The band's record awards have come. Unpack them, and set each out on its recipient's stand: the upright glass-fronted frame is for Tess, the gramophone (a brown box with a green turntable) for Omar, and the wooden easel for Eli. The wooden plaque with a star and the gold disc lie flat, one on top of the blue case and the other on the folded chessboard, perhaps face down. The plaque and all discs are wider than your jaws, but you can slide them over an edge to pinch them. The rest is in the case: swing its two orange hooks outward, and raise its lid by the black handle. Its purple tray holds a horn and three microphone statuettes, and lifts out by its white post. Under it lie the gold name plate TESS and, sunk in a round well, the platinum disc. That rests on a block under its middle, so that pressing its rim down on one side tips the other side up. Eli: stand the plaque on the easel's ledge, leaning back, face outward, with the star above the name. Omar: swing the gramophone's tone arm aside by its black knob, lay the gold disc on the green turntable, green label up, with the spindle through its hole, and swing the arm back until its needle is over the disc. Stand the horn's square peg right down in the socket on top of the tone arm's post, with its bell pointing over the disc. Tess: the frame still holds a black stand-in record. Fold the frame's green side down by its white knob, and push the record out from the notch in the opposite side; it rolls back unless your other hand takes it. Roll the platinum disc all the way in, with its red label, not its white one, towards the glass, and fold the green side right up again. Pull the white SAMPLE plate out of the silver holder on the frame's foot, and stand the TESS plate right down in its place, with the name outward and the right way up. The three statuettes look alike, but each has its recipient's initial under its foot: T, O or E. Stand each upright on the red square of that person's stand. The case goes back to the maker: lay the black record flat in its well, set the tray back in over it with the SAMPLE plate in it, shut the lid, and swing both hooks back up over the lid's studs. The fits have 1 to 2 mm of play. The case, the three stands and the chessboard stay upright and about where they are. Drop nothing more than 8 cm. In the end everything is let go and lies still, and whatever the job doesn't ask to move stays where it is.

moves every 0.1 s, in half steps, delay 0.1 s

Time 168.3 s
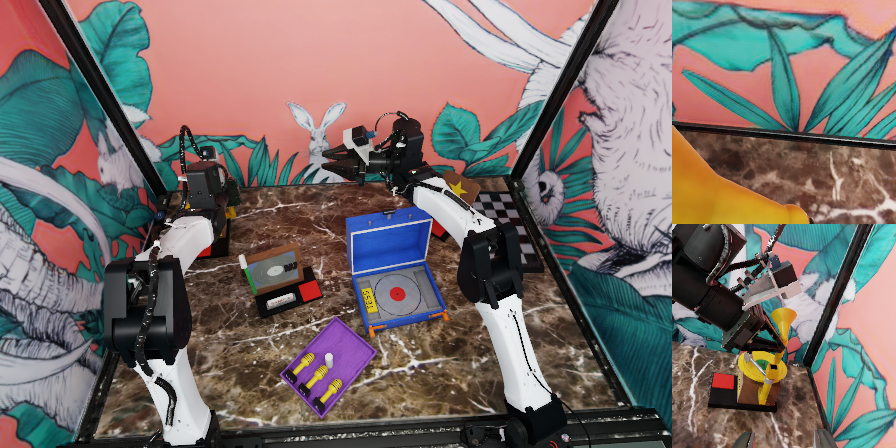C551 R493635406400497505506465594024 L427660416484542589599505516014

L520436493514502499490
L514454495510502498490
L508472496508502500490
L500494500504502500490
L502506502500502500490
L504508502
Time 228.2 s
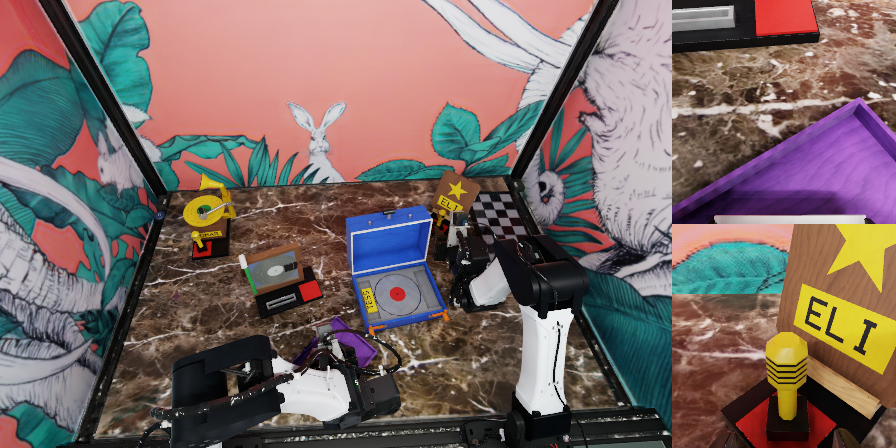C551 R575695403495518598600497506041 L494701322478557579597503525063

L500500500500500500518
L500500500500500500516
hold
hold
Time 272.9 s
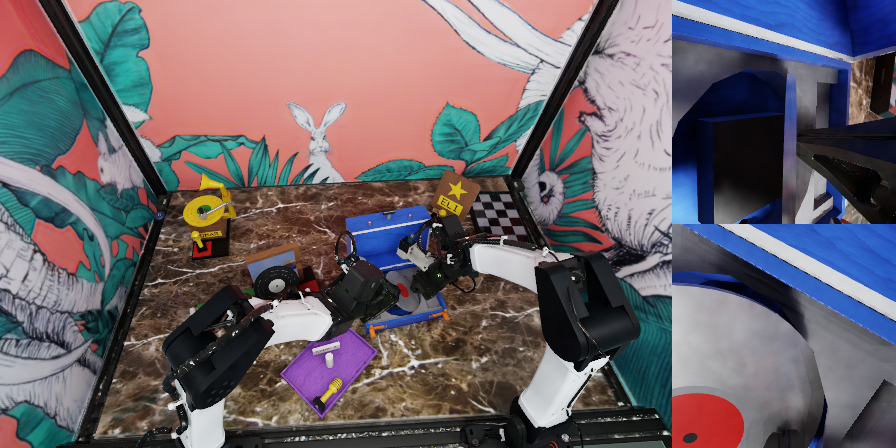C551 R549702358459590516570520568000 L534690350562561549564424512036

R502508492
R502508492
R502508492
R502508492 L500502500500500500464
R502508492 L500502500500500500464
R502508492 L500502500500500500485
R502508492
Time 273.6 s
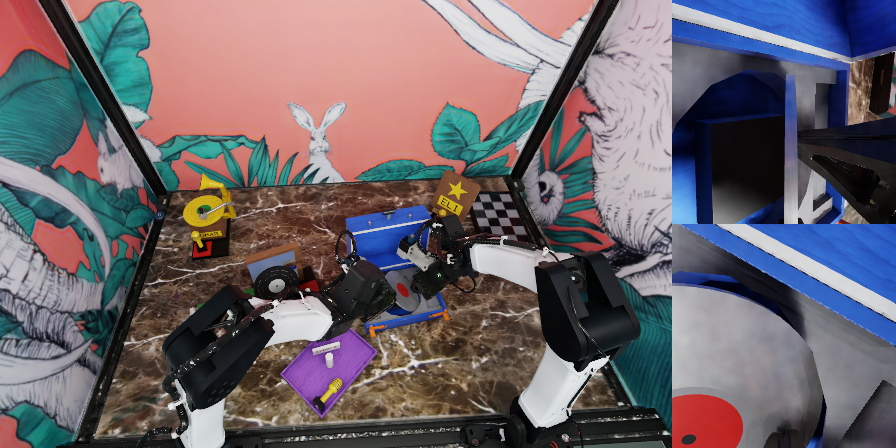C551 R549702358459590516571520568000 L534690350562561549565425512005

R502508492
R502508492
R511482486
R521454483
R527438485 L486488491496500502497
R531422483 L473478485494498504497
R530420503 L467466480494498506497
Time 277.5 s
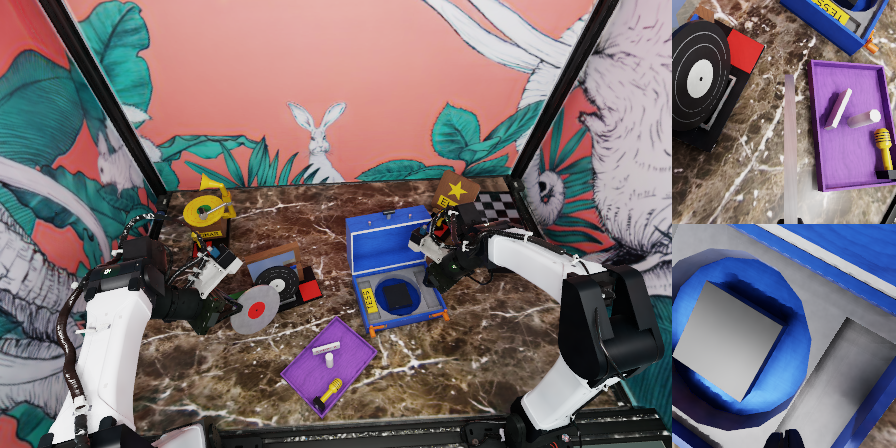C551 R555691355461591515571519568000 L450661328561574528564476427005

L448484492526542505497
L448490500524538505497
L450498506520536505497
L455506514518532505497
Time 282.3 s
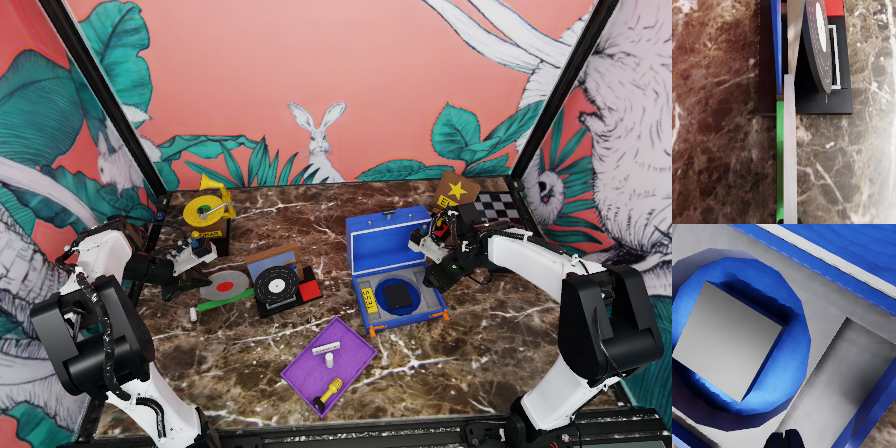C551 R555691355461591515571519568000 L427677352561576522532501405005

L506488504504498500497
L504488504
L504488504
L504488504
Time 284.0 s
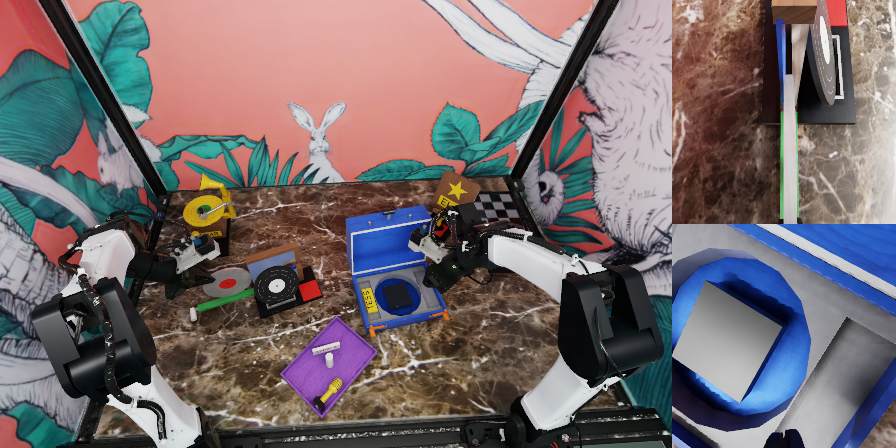C551 R555691355461591515571519568000 L429676353561576524533503406005

L508502502
L506502500
L504502500
hold
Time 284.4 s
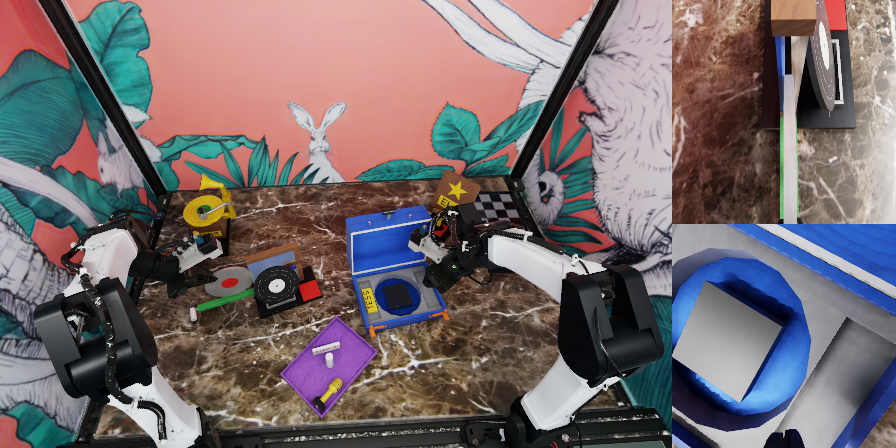C551 R555691355461591515571519568000 L430675354561576524533503406005

hold
hold
L506502506500498500497
L511502513502496502497
L529500521
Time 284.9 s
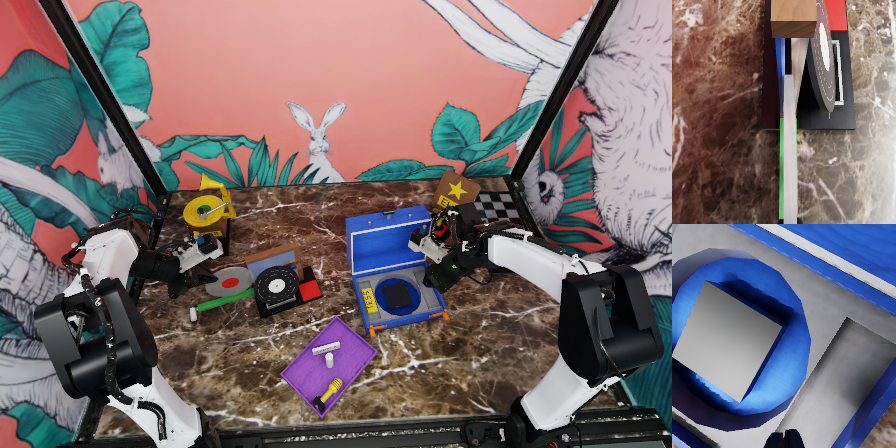C551 R555691355461591515571519568000 L431676354561576524534503406005

L543500528
L549500530
L549502530
L541504526
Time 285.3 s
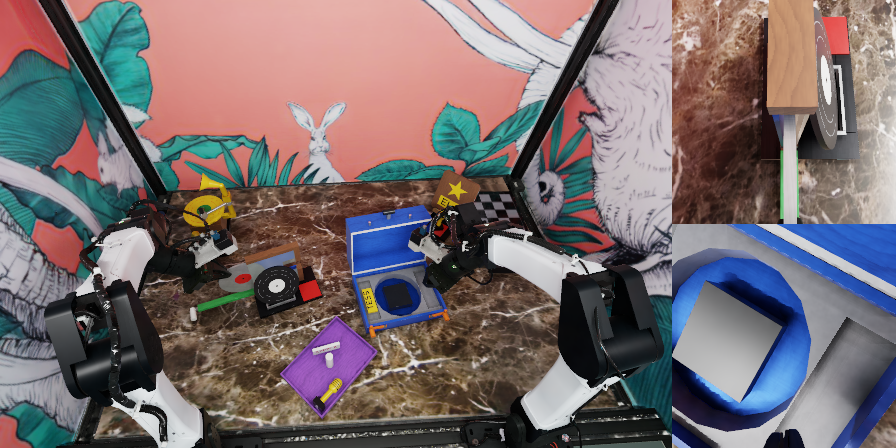C551 R555691355461591515571519568000 L439676357561576524533504406005

L535506524
L531506517500496504497
L529506513500498504497
L518504511
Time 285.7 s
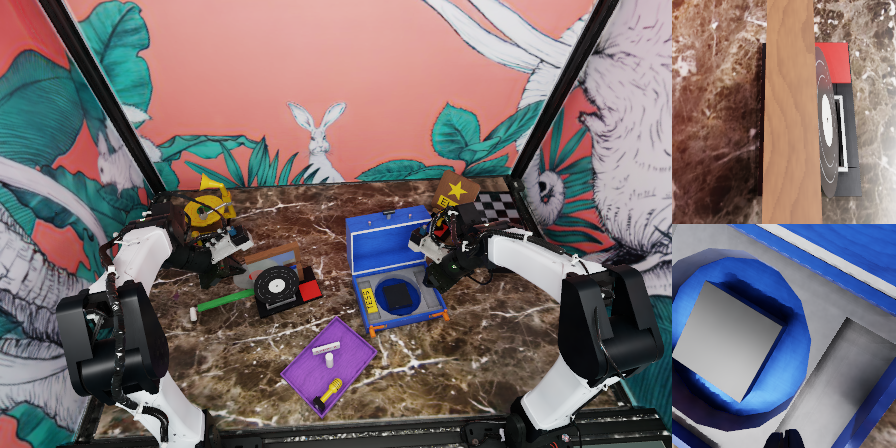C551 R555691355461591515571519568000 L446676359561575524533503406005

L510502508500500502497
L508502506500500500514
L508502506502502500513
L508502506502502500510
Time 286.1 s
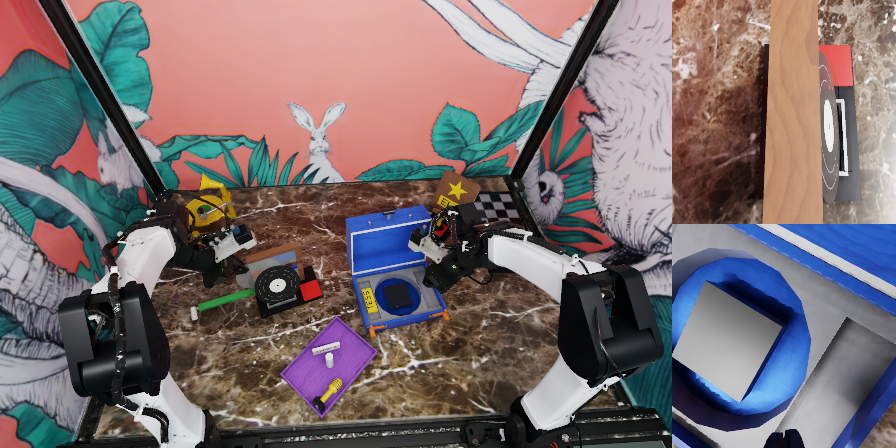C551 R555691355461591515571519568000 L447676360560576525534503406011

L508504502
L508504502
L508504502
L480498491500504500500
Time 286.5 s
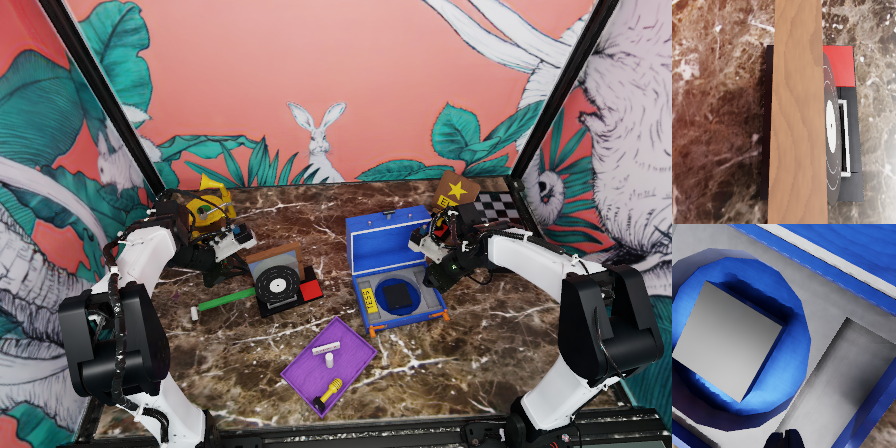C551 R555691355461591515571519568000 L447676360560576525534503406016

L453492480
L445492479
L443492485500500498500
L467510472497500484500
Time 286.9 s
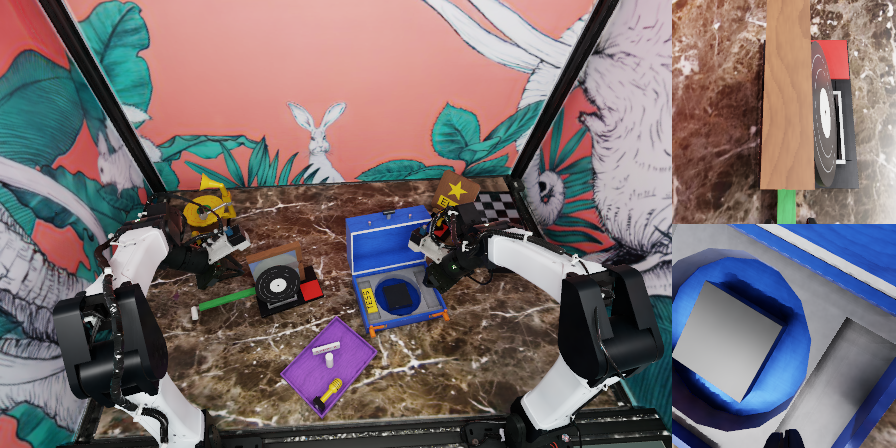C551 R555691355461591515571519568000 L443675359562574525534504406016

L488532453493500468500
L499552438486496457500
L501560432482494451500
L502554454482494449500
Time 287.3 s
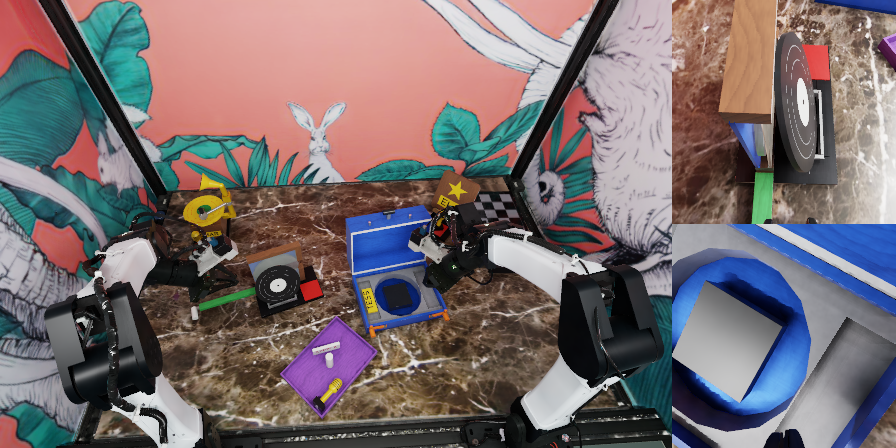C551 R555691355461591515571519568000 L442678352572565525536496407016

L503550470484492449500
L504550494484492449500
L504546508486492453500
L499532512490494465500
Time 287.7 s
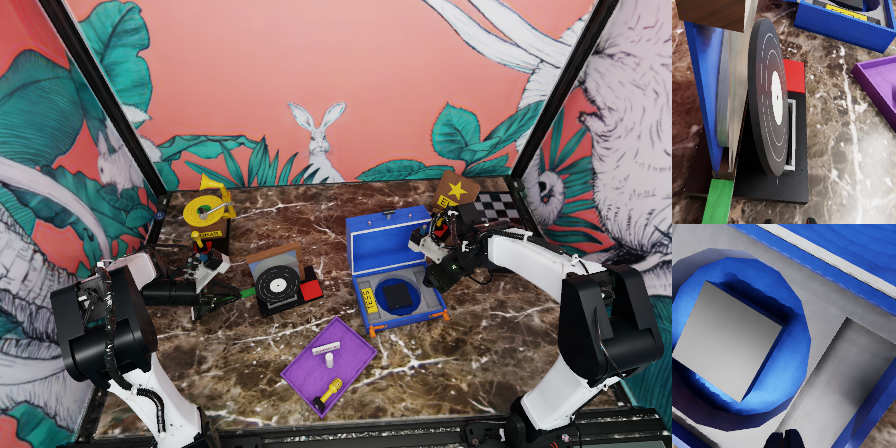C551 R555691355461591515571519568000 L444687349585547523536480409016

L497524514491494474500
L497516514495496478500
L499520512493496480500
L502524506489498481500
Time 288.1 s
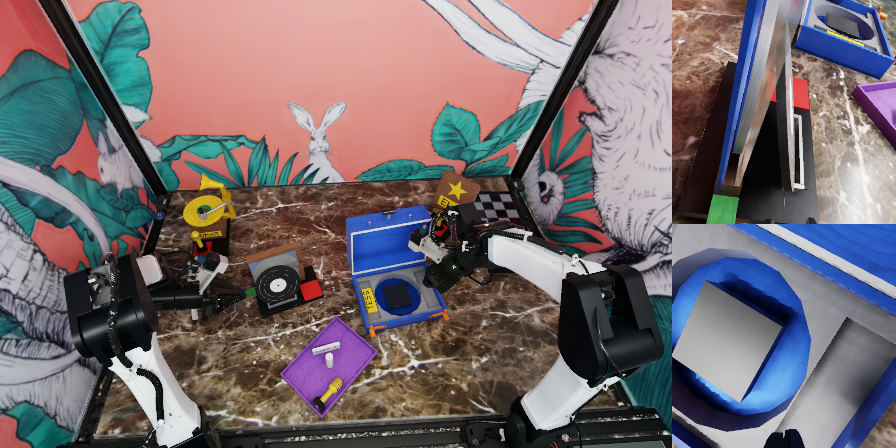C551 R555691355461591515571519568000 L445691352590535525535473410016

L506508496494500490500
L510490492500502496500
L506490490
L500492490
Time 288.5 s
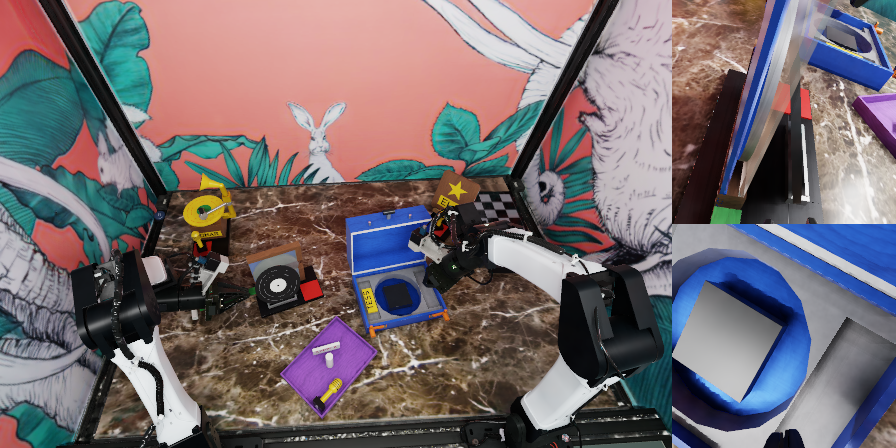C551 R555691355461591515571519568000 L447691353592530525534471410016

L494498492
L494500490
L492502490
L492502490
L496502490
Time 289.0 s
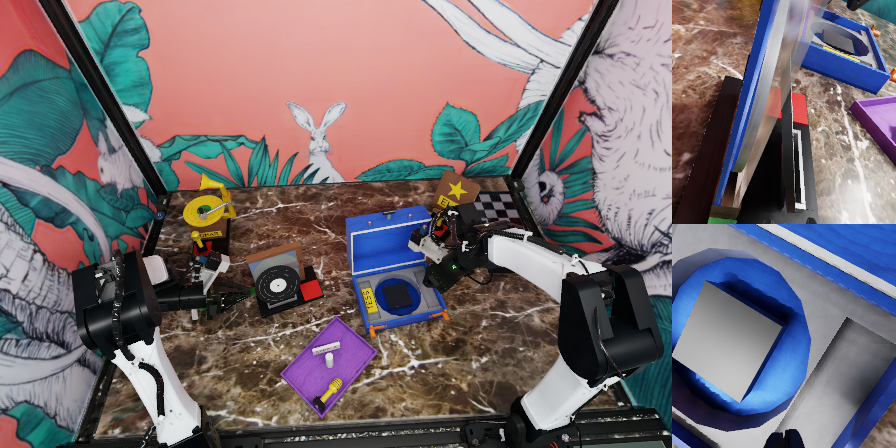C551 R555691355461591515571519568000 L447691353592529525533472410016

L496502490
L496502492
L496502494
L496504496
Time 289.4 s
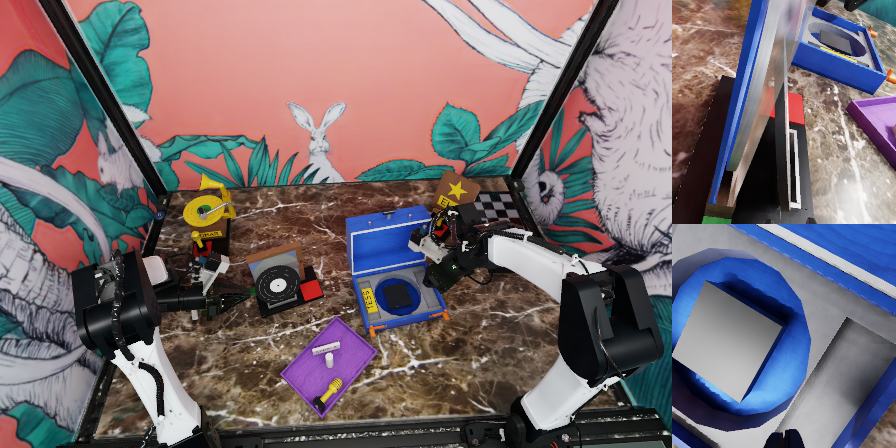C551 R555691355461591515571519568000 L447690352593529525533471410016

L498504496
hold
hold
hold
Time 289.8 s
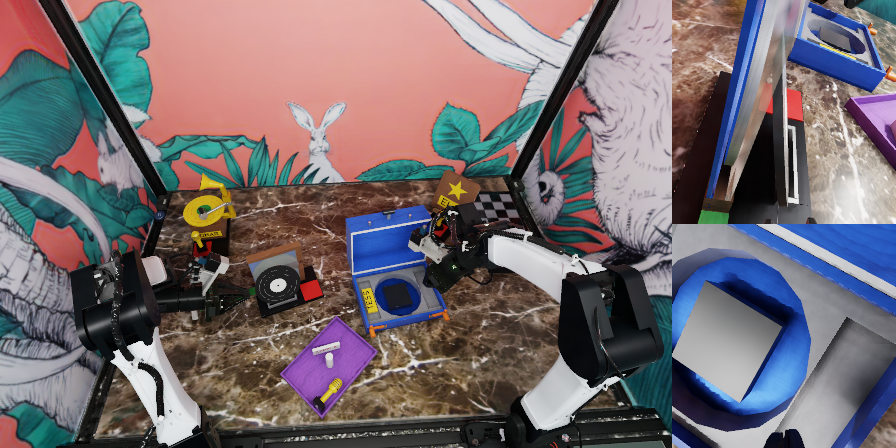C551 R555691355461591515571519568000 L447691351592530524533470410016

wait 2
L506504510
L511508519
L521510521
L527510521502498500500
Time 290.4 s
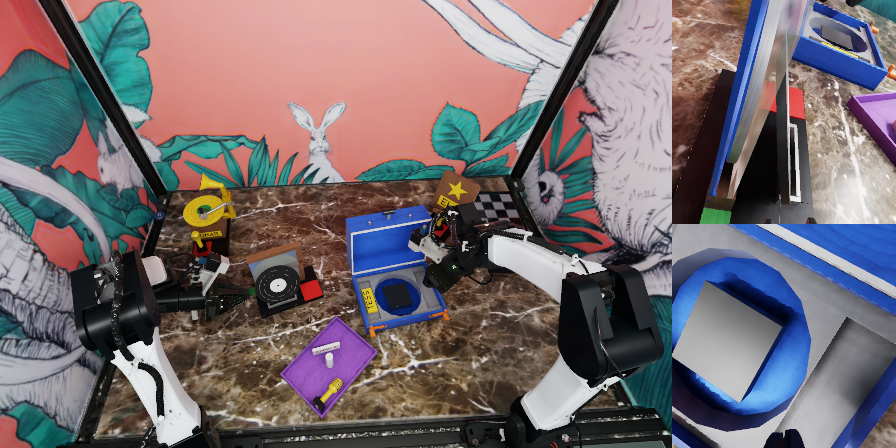C551 R555691355461591515571519568000 L447691352592530524533470410016

L529508519
L519502519
L515500523506496498500
L517500519506498496500
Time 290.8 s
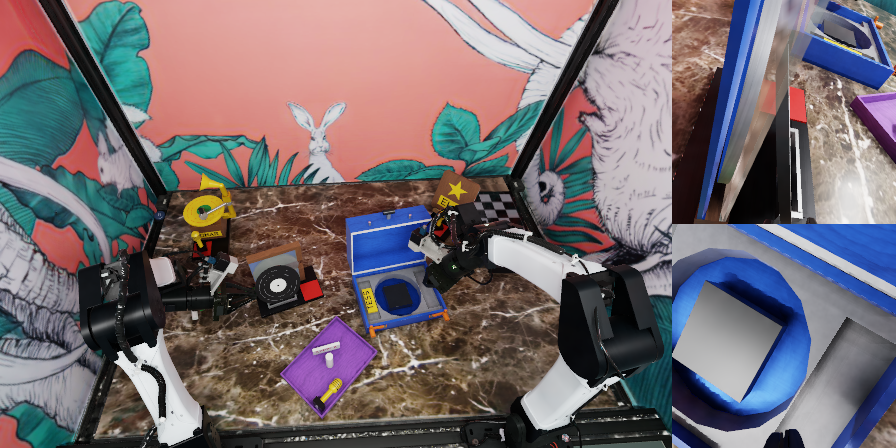C551 R555691355461591515571519568000 L450693352592532523533470411016

L521500517504498494500
L521498515504500494500
L520496511504500494500
L513492513506500494500
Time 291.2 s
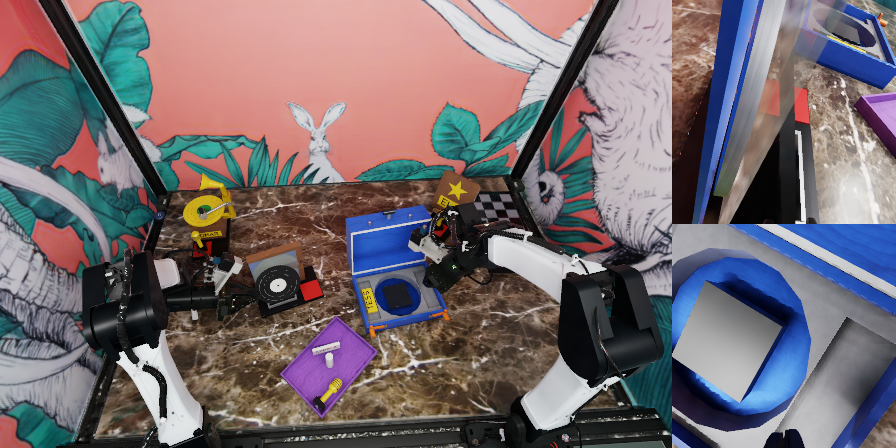C551 R555691355461591515571519568000 L453694353592533523533470411016

L509490512506498494500
L507490512506498494500
L507490512506498494500
L507490512506498494500
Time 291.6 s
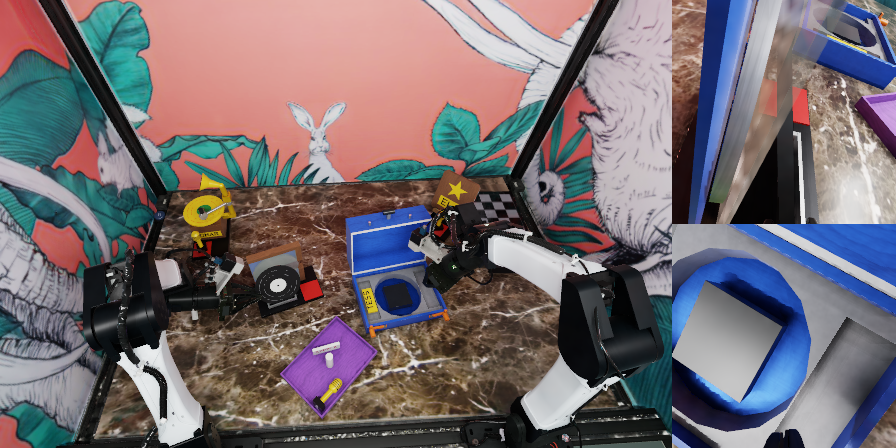C551 R555691355461591515571519568000 L453695353591533523534470411016

L508490510504500494500
L508492508504500494500
L506494506
L502496506
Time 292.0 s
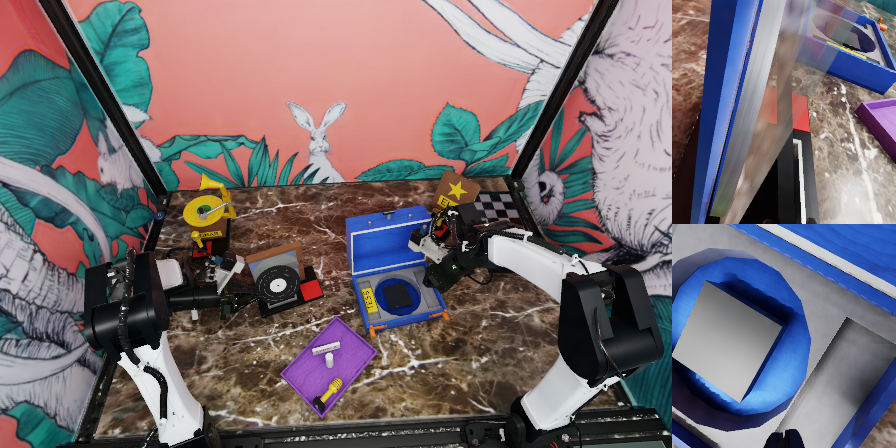C551 R555691355461591515571519568000 L454694354592531524533471410016

L500498504
hold
hold
hold
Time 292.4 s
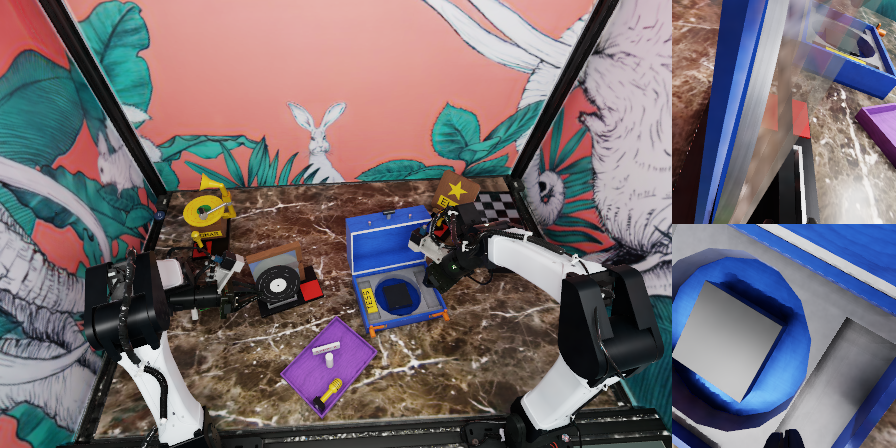C551 R555691355461591515571519568000 L454693354592530524533471410016

L500502502500500500484
L498502502500500500484
hold
hold
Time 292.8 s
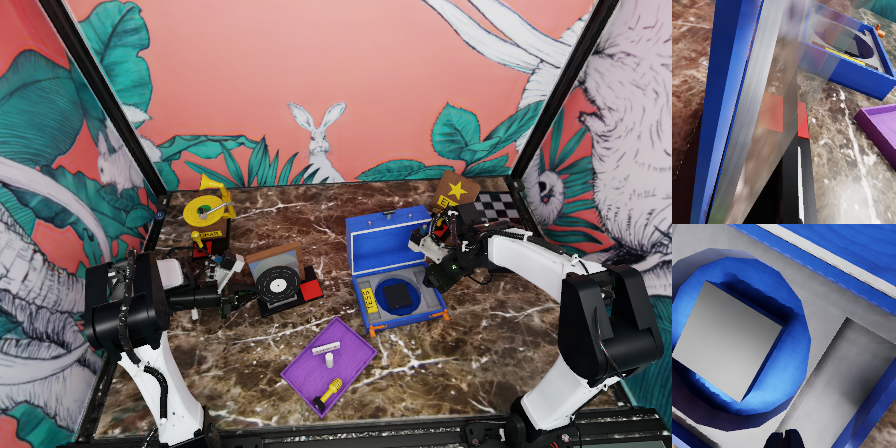C551 R555691355461591515571519568000 L454693354592530524533470410004

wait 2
R504480492508502502500 L498494504
R511460484518502505500 L498484506
R513434479528504507500 L498478504500500500497
R515406483538504508500 L500474500498500500497
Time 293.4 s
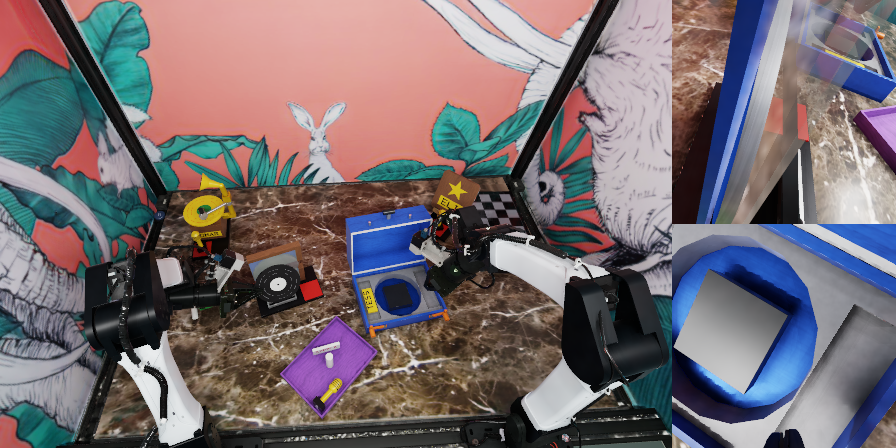C551 R556690353461591516571519568000 L454692354592530524533470410004

R514396491542504510500 L493462488
R517402489540506510500 L485448477500500502497
R517412485534506508500 L483446475502500504497
R517414479532504507500 L483454477502498504497
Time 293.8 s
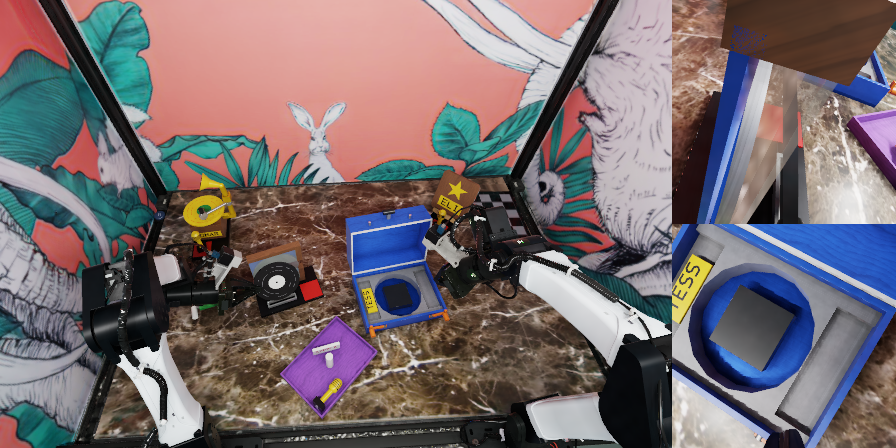C551 R558676350458584534571508570000 L453688354593529524532470410004

R515414477532504507500 L493478482504500506497
R517416471530504509500 L499496488504500508497
R515422473528502509500 L517498483515504515497
R511424478528502509500 L537496476525508521497
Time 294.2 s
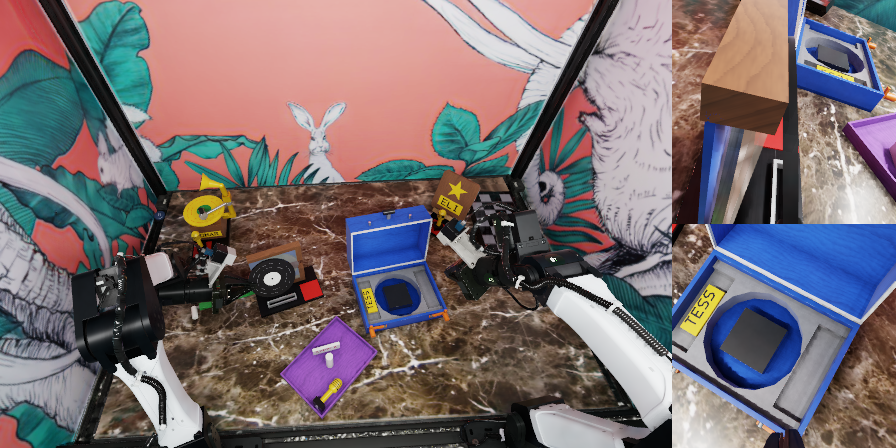C551 R560663347456575549573499568000 L452684353592530526534475409004

R509420480530500509500 L551486470533512526497
R507412480532500509500 L557480473539512528497
R507426486526500507500 L537488484529506523497
R502440492522500505500 L537492482529504523497
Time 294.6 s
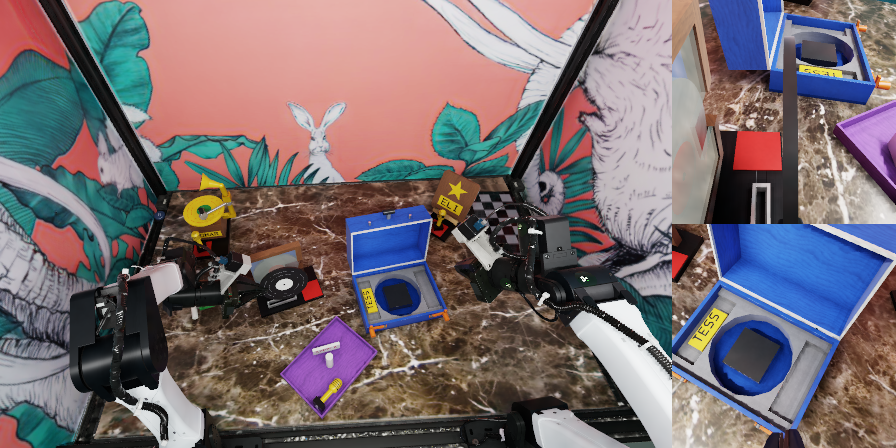C551 R562653344454567559574493567000 L461680348591534525528495404004

R502452498516498503500 L543492480531506525497
R502460500514498503500 L555488470537506530497
R500462502514498503500 L561480473543508530497
R500462502514498503500 L557482481545506530497
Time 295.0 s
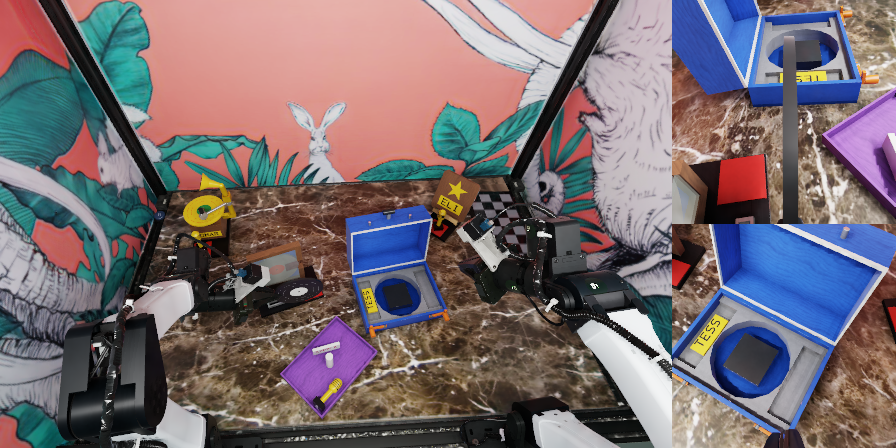C551 R562651343453565560574491566000 L470677343589539525520515403004

R498464502514498503500 L553486488543502530497
R498464502514498503500 L550492496543502530497
R500464502514500503500 L550494500545500530497
R500466502512500503500 L548494510547500528497
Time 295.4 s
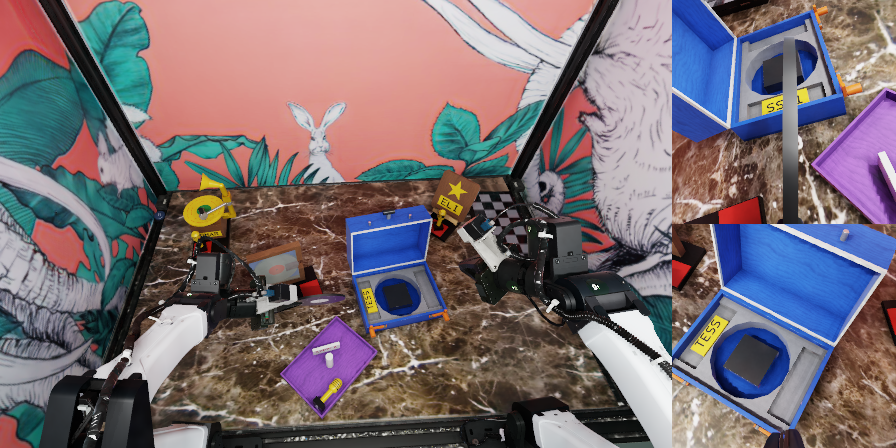C551 R562650343453564561574491567000 L481673338586544526508538408004

R500476504508500502500 L547496514549500528497
R500488506 L547492530551500528497
R500498504 L550490540555500527497
L550490548557502527497
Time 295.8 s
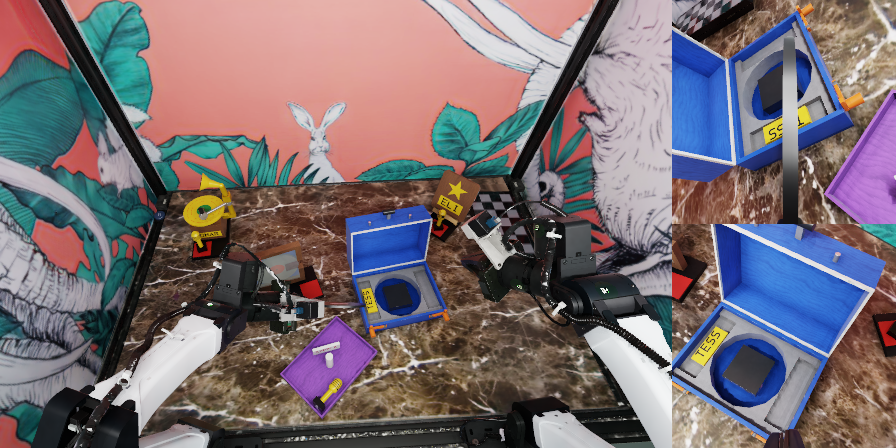C551 R562646343452561564574489566000 L492672336583549528494556418004

L552488554559502525497
L553486564561502525497
L555482567563504523497
L557484573563504523497
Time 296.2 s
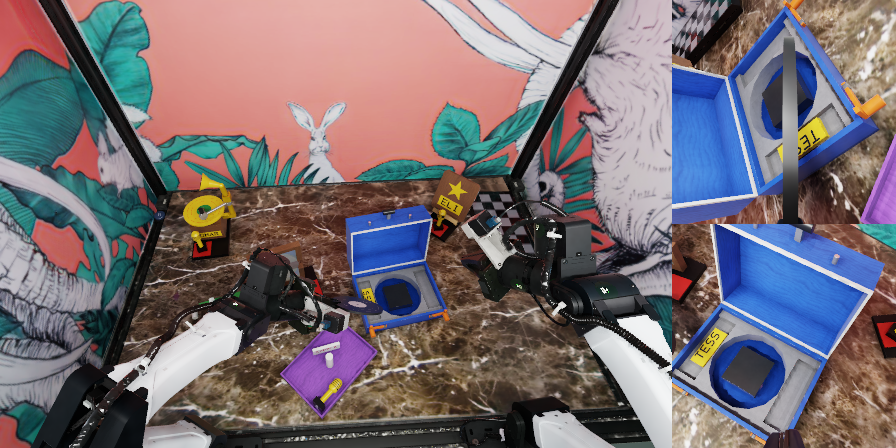C551 R562646343452560564574488566000 L502673338579553531479571433004

L557486577563504523497
L556488579563504521497
L556488581563504521497
L558490581563506521497
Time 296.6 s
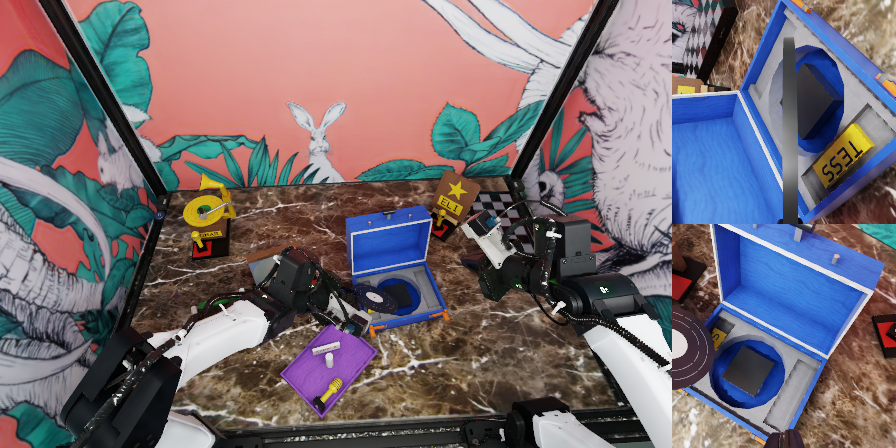C551 R562646343452560564574489566000 L512676345575555536464581453004

L560490583563508521497
L559488577559506519497
L551488570553504516497
L543484560545502512497
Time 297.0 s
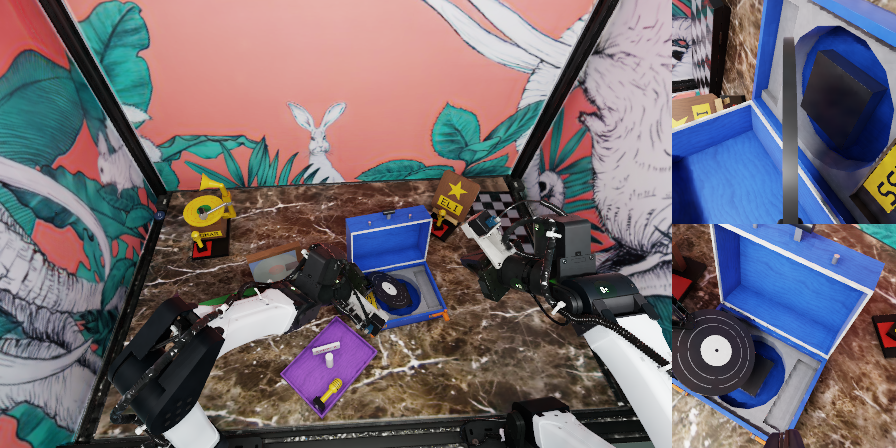C551 R562646343452560564574489566000 L522679353573555541451584476004

L528480549538498506497
L516486535526496503497
L509492522520496501497
L507498516514496499497
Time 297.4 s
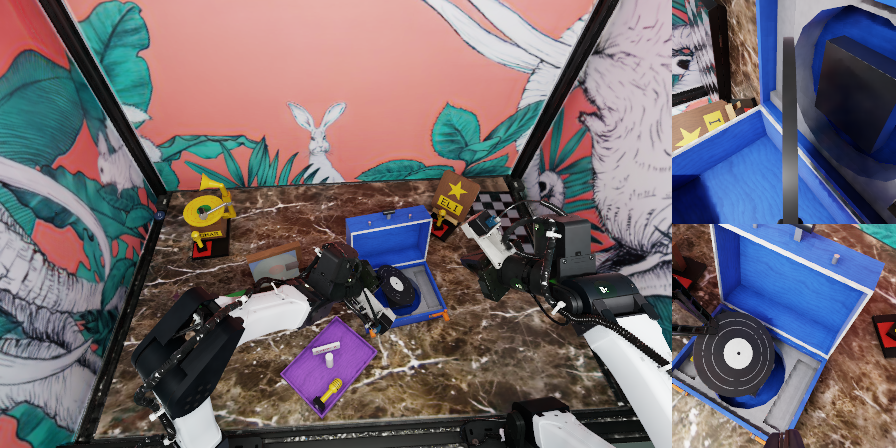C551 R562646343452560564574489566000 L527680356571554544445583488004

L507498514512496499497
L507500512510494496497
L506504510510494498497
L506506510508494498497
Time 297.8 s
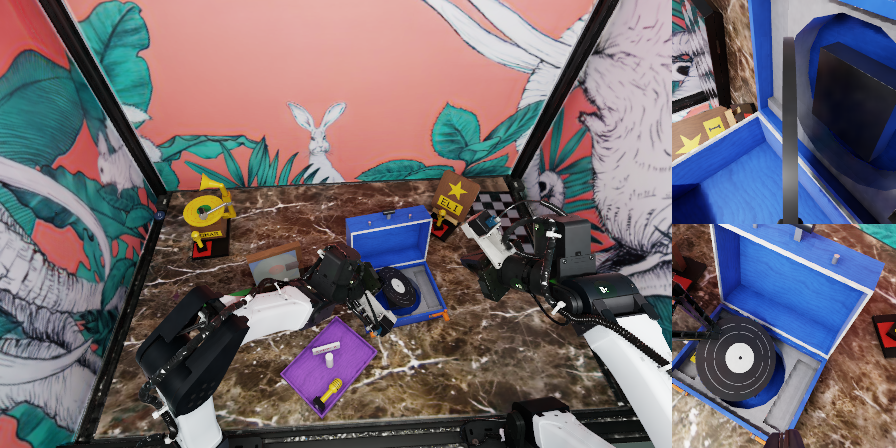C551 R562646343452560564574489566000 L528681356572554544444582491004

L502508510508494498497
L499506512508492498497
L497502512508492498497
L497500512508492498497
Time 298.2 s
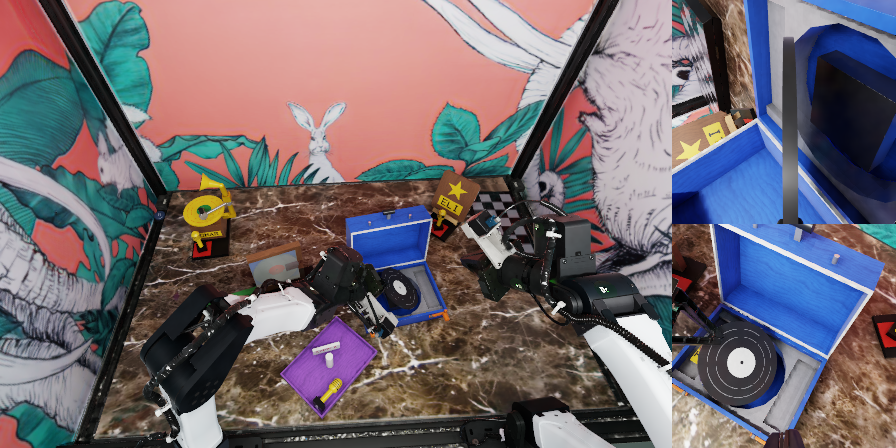C551 R562646343452560564574489566000 L529683355572554543443582491004

L495500514506492498497
L495500514506492498497
L495500514506492498497
L495500512506492498497
L496502508504494498497
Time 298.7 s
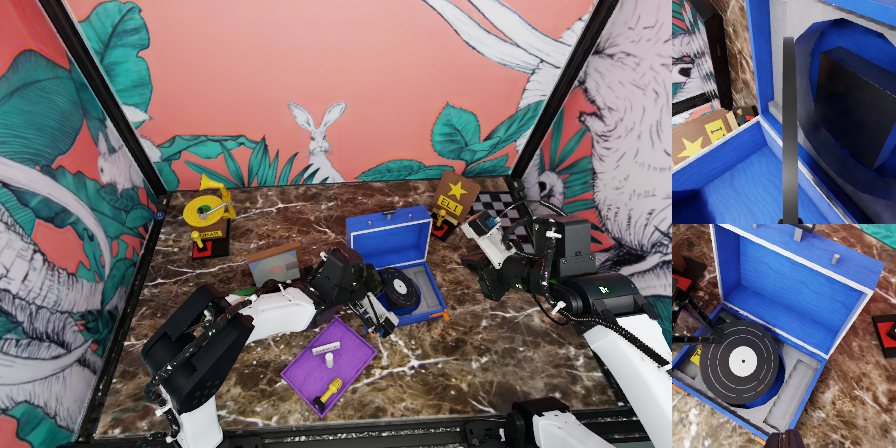C551 R562646343452560564574489566000 L529682356572553545444582492004

L498500504
hold
hold
hold
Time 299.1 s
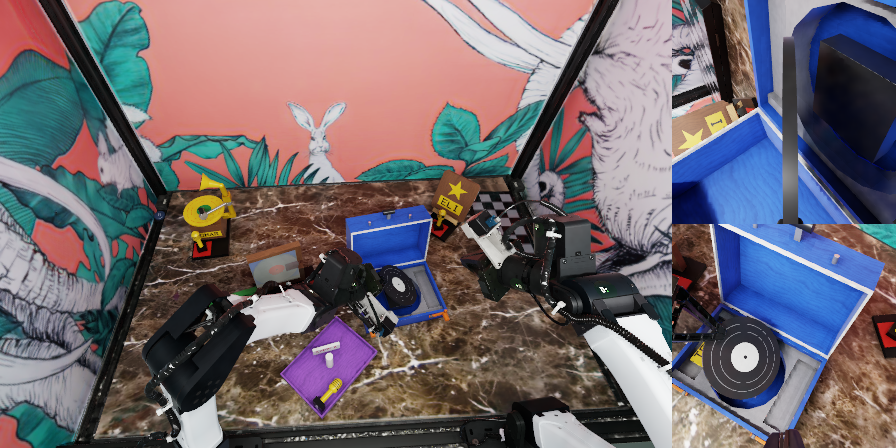C551 R562646343452560564574489566000 L528683357571552548444583493004

hold
hold
L502510498500500498497
L502520498502502498497
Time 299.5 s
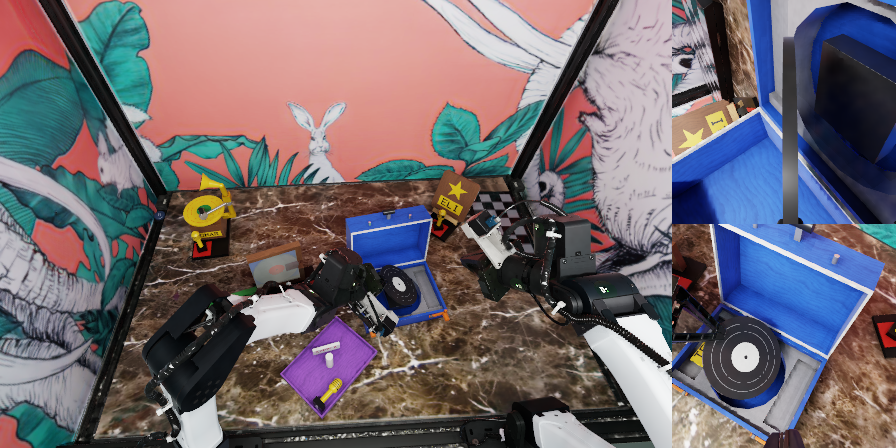C551 R562646343452560564574489566000 L528682357571552548445583492004

L502532498
L502534496
L504520498
L512502505
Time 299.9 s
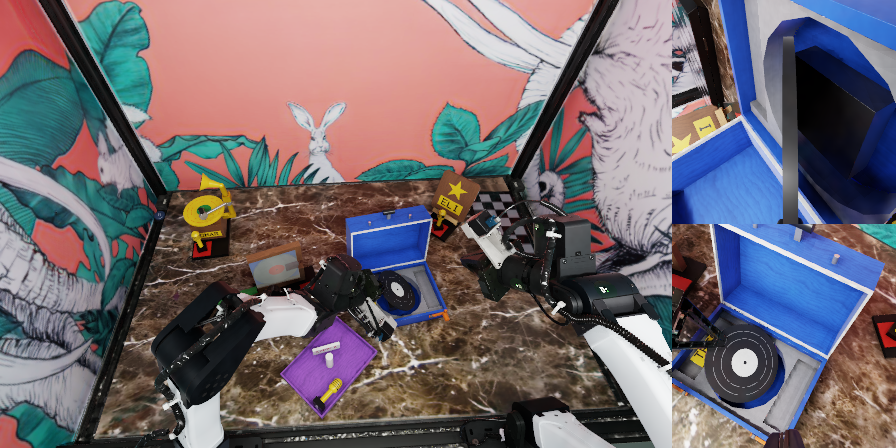C551 R562646343452560564574489566000 L528688356571552548444583492004

L516498509
L518496511502500498497
L518494511
L512496509
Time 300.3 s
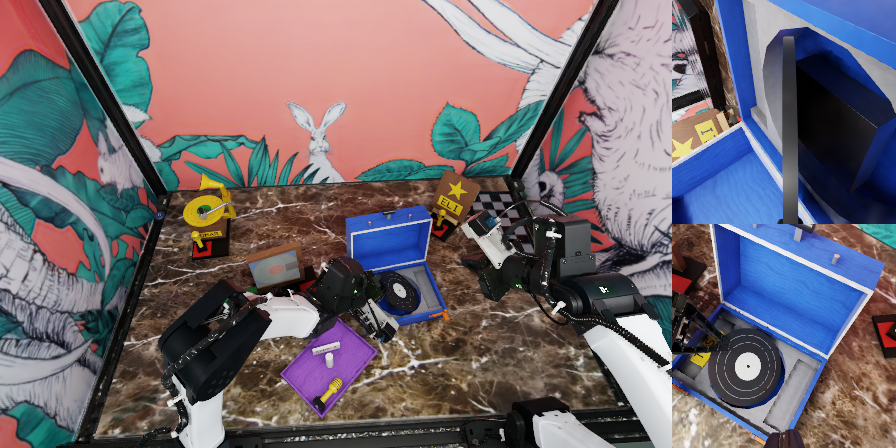C551 R562646343452560564574489566000 L530689356572551547445583493004

L508500506500500500497
L504504504
L504504504
L504504504
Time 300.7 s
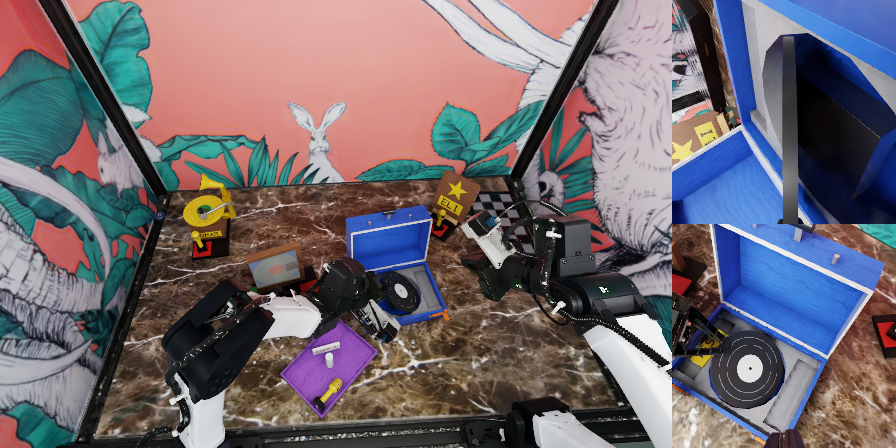C551 R562646343452560564574489566000 L531690356572551547445583493004

L502502504
hold
hold
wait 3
L502502502500500502514
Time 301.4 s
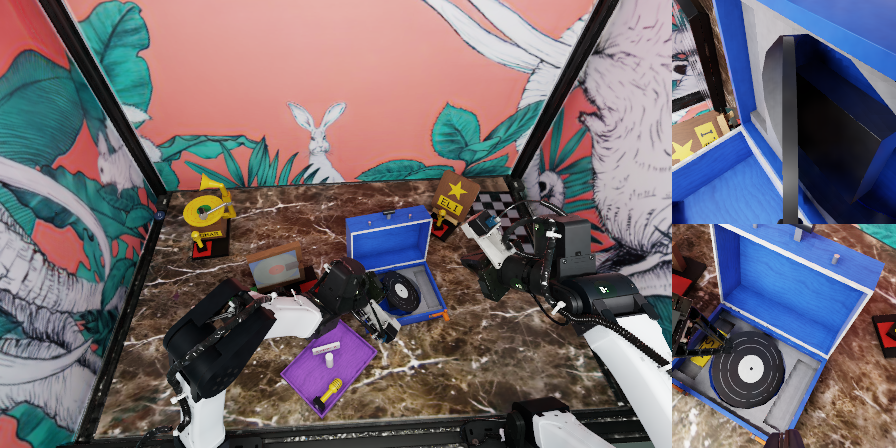C551 R562646343452560564574489566000 L531690356572551547445584493004

L500500500500500502508
L500500500500500502505
hold
L500496502
